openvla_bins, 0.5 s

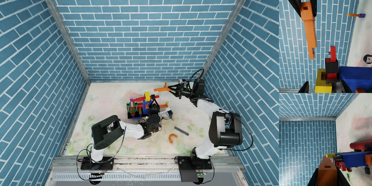R 213 -31 803, -89 -23 39, 14 67 73, 24. L 102 68 777, 11 -77 63, 9 64 76, 47. Camera 861, -1 -64 -77

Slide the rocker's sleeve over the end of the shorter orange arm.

133 137 134 129 126 128 0 132 132 138 128 125 128 129
